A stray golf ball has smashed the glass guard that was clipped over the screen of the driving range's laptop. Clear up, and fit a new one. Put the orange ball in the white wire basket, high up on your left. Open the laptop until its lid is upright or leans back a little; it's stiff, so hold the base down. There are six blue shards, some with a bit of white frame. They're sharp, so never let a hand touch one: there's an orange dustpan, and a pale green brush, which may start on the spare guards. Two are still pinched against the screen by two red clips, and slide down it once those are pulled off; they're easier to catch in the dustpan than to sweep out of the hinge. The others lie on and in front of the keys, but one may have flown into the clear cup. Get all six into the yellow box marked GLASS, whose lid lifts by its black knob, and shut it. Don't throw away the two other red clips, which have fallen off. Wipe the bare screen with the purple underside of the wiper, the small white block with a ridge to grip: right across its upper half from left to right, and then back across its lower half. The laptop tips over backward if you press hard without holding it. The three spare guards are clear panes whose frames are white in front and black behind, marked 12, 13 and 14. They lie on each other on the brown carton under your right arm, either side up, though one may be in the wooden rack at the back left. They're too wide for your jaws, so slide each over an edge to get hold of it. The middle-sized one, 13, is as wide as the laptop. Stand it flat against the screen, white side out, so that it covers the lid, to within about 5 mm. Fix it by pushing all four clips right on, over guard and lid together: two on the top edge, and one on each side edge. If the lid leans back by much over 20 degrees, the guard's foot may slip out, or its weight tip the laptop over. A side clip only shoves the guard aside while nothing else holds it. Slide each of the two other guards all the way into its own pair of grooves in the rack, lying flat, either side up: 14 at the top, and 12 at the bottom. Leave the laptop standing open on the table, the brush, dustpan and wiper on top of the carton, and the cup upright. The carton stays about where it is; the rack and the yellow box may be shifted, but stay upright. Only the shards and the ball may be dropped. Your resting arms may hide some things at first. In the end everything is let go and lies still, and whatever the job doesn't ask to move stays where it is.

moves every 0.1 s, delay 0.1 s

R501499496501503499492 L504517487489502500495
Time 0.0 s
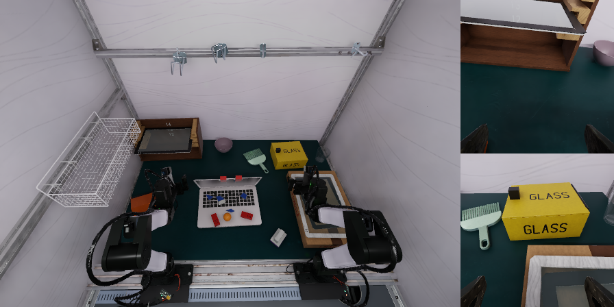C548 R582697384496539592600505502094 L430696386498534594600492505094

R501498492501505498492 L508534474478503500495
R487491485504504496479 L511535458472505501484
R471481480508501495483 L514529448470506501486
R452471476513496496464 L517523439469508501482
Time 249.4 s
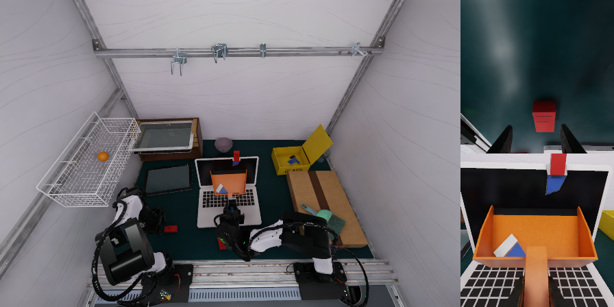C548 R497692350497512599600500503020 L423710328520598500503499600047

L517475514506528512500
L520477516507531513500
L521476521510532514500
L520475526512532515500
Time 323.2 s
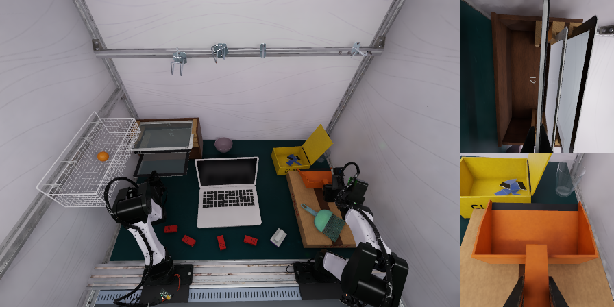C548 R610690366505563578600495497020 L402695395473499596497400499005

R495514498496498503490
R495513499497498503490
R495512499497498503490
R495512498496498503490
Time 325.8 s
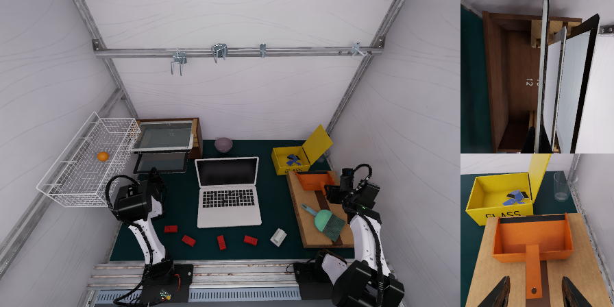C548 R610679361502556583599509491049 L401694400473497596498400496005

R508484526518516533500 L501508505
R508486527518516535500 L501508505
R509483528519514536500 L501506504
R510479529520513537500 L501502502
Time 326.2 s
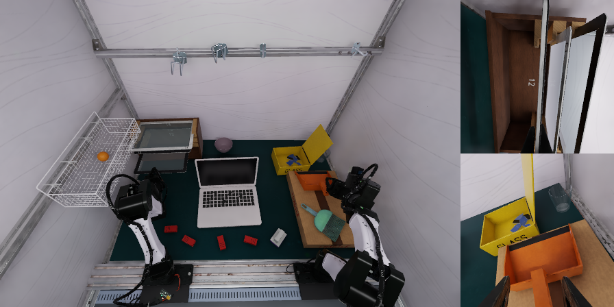C548 R612677369499544590589541481049 L401696401473499596497400498005

R510477528520511538500
R510477528520509538500
R510472529520507538500
R510469529520505538500
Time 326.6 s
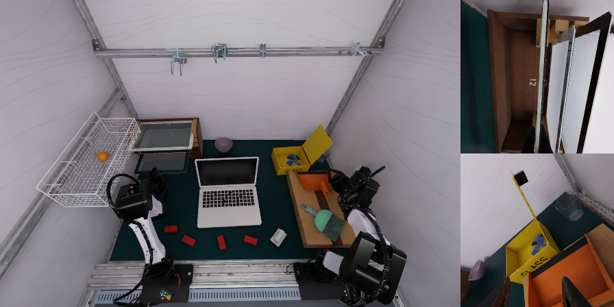C548 R615673378495528596565573482049 L401696401473499596497400498005

R510470528519503538500
R510469528519501539500
R510469529518499539500
R511467529518498539500
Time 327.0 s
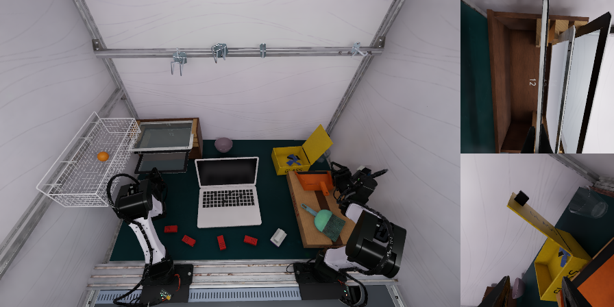C548 R618671386490513599531595490049 L401696401473498596497400497005

R511467529516495539500
R511469528515494539500
R509477530511492538500
R507485531507491536500
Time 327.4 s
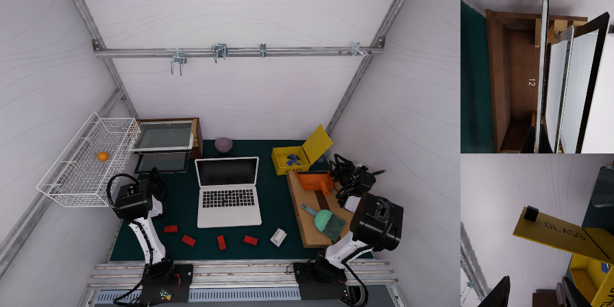C548 R623667396484497599493600502049 L401695401473498596497400497005

R506491534503490528500
R507494536501491521500
R505494538501492512500
R502495539500492507500
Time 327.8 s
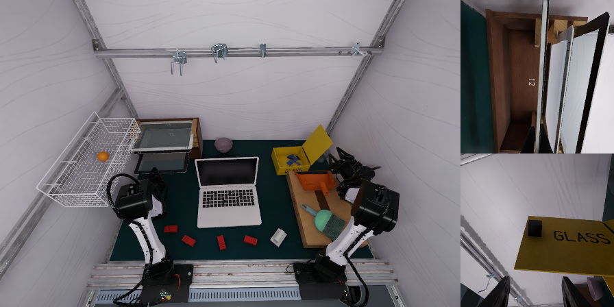C548 R627666407477491597470595502049 L401695401473498596497400497005

R501498539500492504500
R503502538499493503500
R504507531499495502500
R505510525498497501500
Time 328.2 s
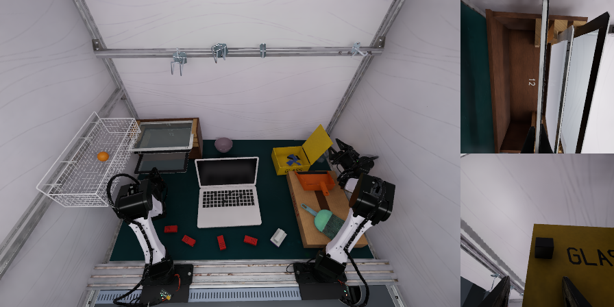C548 R629664418469487594469595503049 L401695401473498596497400497005

R502509515
R500506510
R499504506
R499503506
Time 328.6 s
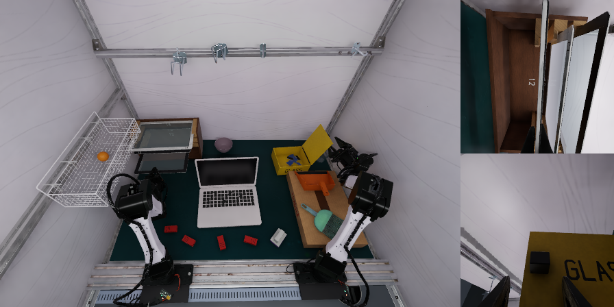C548 R630666420467488594469595501049 L401695401473498596497400497005

R499503506
R500503506
R500503505
R500504503
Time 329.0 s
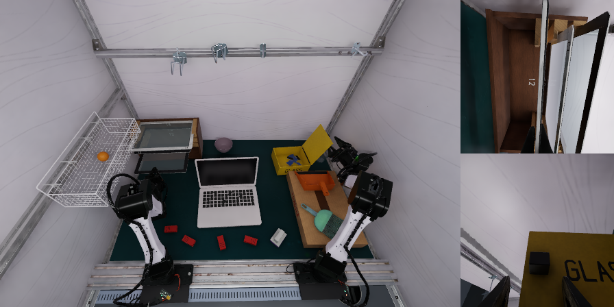C548 R629666421466489593469595500049 L401695401473498596497400497005

R501503502
R502501501
R502500501
hold
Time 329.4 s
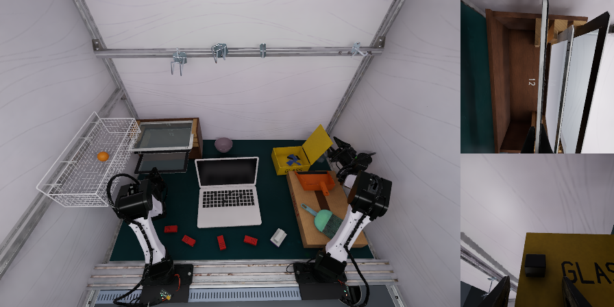C548 R629667422467489594468595500049 L401695401473498596497400497005

hold
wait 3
L500500503
L500500506
L500500506501500500496
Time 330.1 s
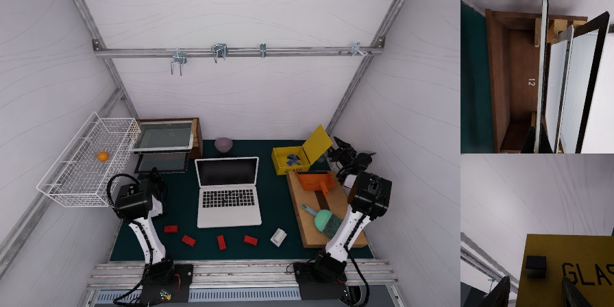C548 R630667422467489594468595500049 L401695402474497596497400496005

L499502507
L499503508
L500500500
L500500500
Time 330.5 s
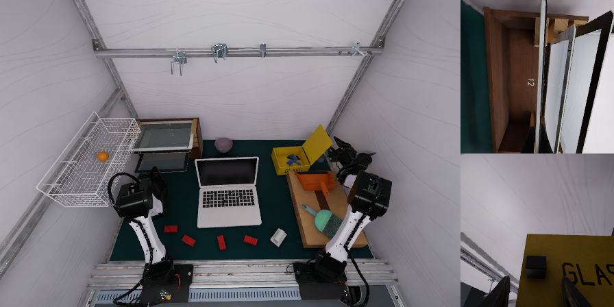C548 R630667422467489594468595500049 L401696402474497596496400496005

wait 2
L501501491499499501496
L500503484497498501496
L500503484497498501496
L502498483497498502496
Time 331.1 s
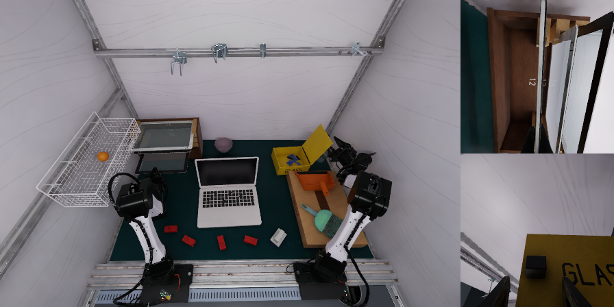C548 R630667422467489594468595500049 L402697400474498596496400497005

L503494484497498503496
L503489485498498504496
L502490494499498503496
L500494501499498502496
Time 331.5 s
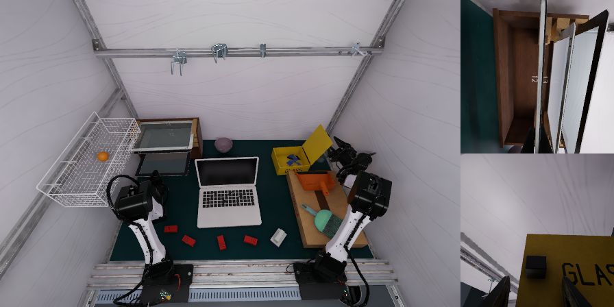C548 R630667422467489594468595500049 L403695397474499597498400498005

L498499504498498502496
L497498506
L496496507
L497497507500498501496
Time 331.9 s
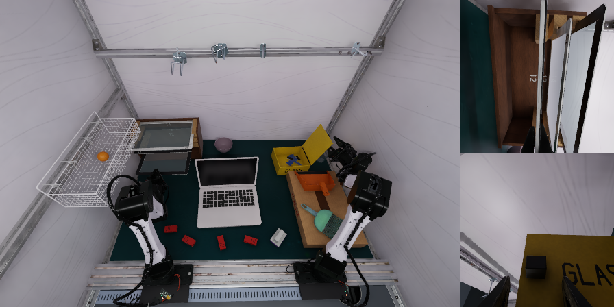C548 R630667422467489594468595500049 L404695399474499597499400498005

L497500505
L497502502
L497504500498498501496
L497505499497498501496
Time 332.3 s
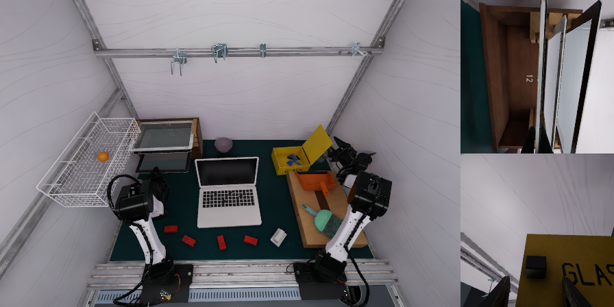C548 R630667422467489594468595500049 L404693400474497597499400497004

L497505499498498501496
L497505499498498501496
L497504500
L498503500
L499502500
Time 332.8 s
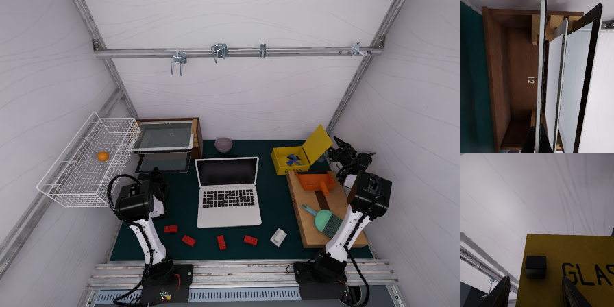C548 R630667422467489594468595500049 L403694400473498596500400498005

hold
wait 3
L499501502
L497501504
L498501503
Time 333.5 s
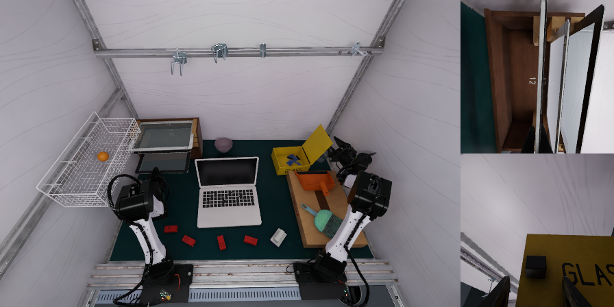C548 R630667422467489594468595500049 L403695401472499596500400499005

L498500501
L499500500
hold
L498500503
L498500505
L498500506
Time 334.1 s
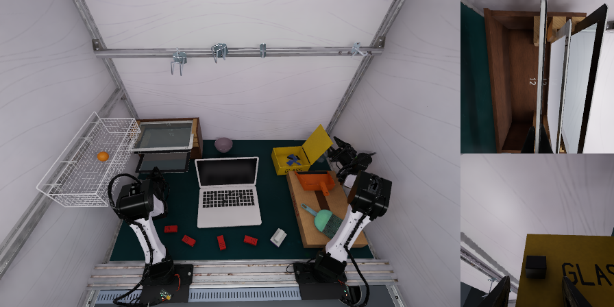C548 R630667422467489594468595500049 L402695402472498596500400498005

L498501506
L498502507501500500496
L499502506
L499501506
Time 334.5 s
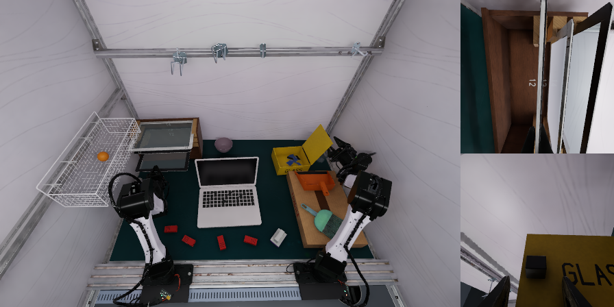C548 R630667422467489594468595500049 L402696404472498596500400498005

L499499506
L500499505
L500500506
L500502507501501500496
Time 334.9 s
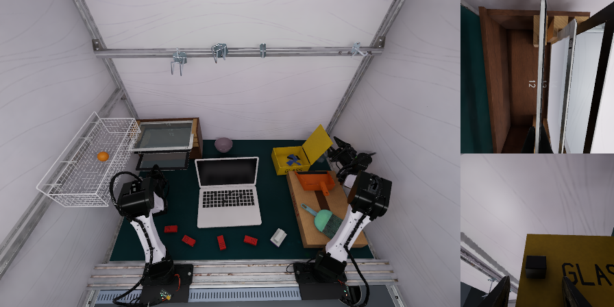C548 R630667422467489594468595500049 L401695406472497596500400497004

L500502506
L501501503
hold
hold
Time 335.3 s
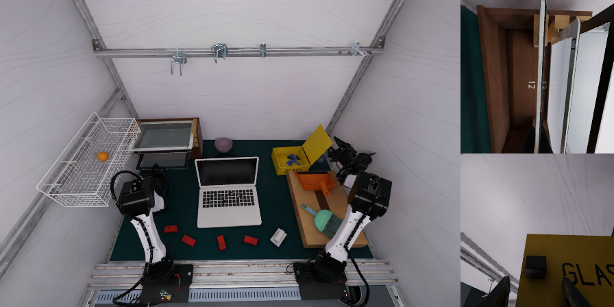C548 R630667422467489594468595500049 L401696407472497596500400497004

hold
R496499505500497500500 L500503508498500500496
R493498510499493501500 L498505516496499499496
R491497517499492500500 L498504523495499499496
R489498520499492501500 L500504525495499499496
R489502516497494502500 L500505524495499499496
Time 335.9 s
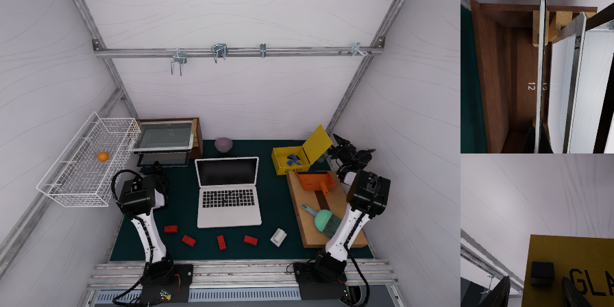C548 R628664426462487592471596502049 L401695413473498596500400498004

R490505512496496503500 L500505524495499499496
R494507506496497503464 L499504524495499499496
R498506503496499503464 L500503524495499499496
R503509501496501502481 L500502523496499499496
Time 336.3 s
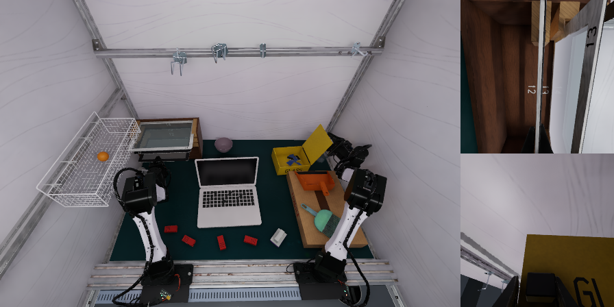C548 R625665429457488590470595499025 L401694421472500596500400500004

R506508500497504500490 L501502522497499499496
R504512500495504497490 L500503520
R501516500494505493490 L500503518
R491514499494505484490 L501502517
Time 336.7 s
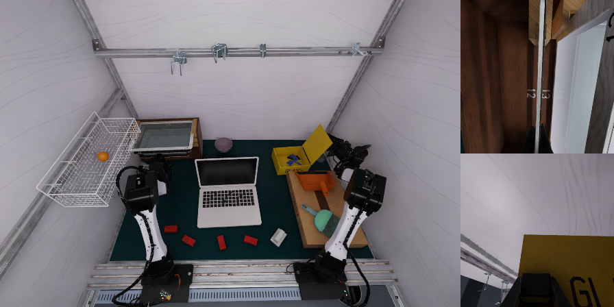C548 R624665429457488590471596499025 L401694428471502596499400502004

R483514498495505476490 L501501517500500500496
R475513496496506469490 L501501511
R470514495496506465490 L501501506
R468516495497507462490 L501500502
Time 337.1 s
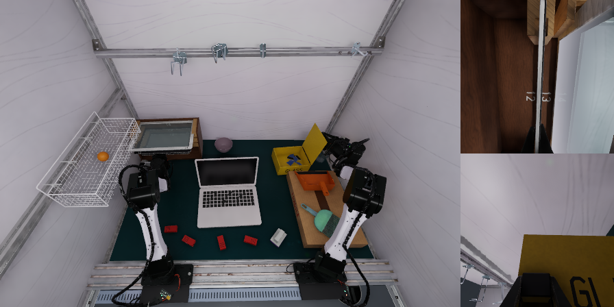C548 R614662429455498589496600501025 L401694432471501596500400501004

R467519495497507461490 L501500502
R468522495498507460490 L501500502
R470524496498507459490 L501500502
R472527496499508459490 L501500502
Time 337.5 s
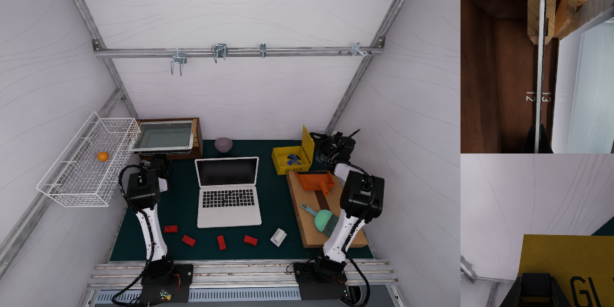C548 R599664428456511589532595504025 L401694432471501596500400501004

R474528495499508459490
R477530495500509459490
R479531495500509459490
R483532496501509460490
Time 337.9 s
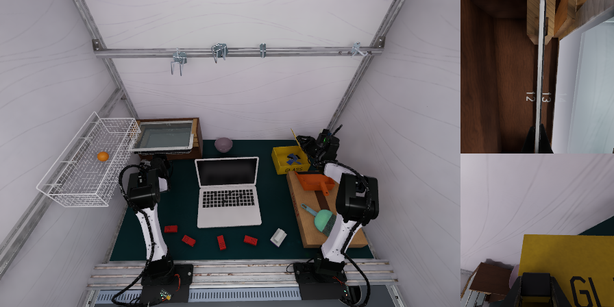C548 R585671427463524590565575507025 L401694432471502596500400502004

R486532496502509460490
R489533496502508461490
R490533496503508462490
R492534496503506464490
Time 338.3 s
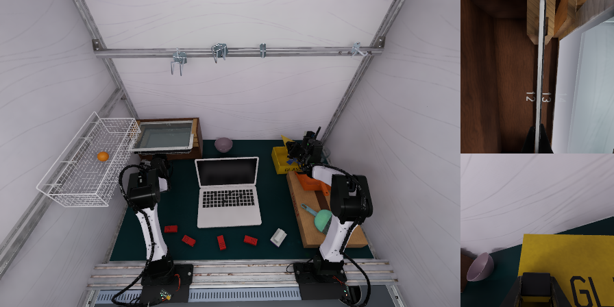C548 R575682426475533591588547507025 L401694432471502596500400502004

R492535496502504465490
R497530497502504470490
R501526497502504474490
R502522497502503478490
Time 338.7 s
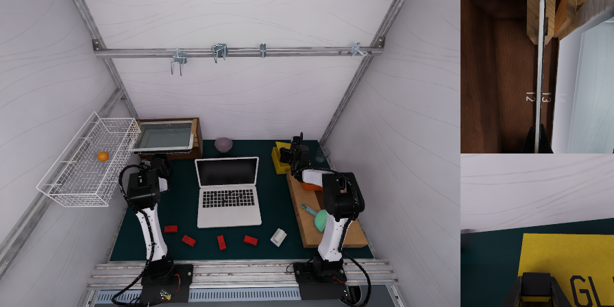C548 R570693426486538591598520507025 L401694432471502596500400502004

R501521497501503481490
R499517497500502485490
R498515497499501488490
R499510497499501492490
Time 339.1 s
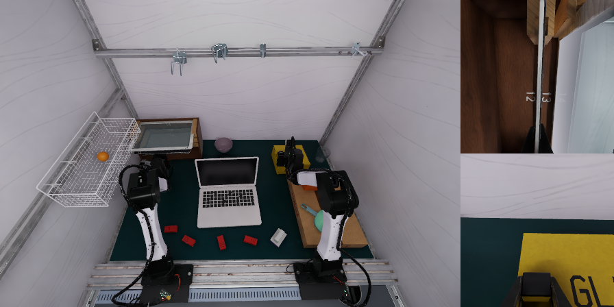C548 R569699426492539592600505507025 L401694432471502596499400502004

R500506497499500495490
R500504497500500497490
R500503497
R500502497
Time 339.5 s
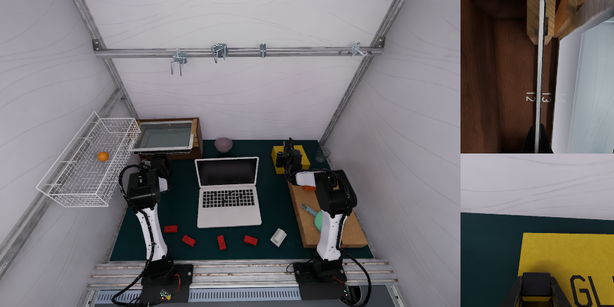C548 R568700426493540592600502507025 L401694432471502596500400502004

R500502497
R501502497
R501501497
R500501497
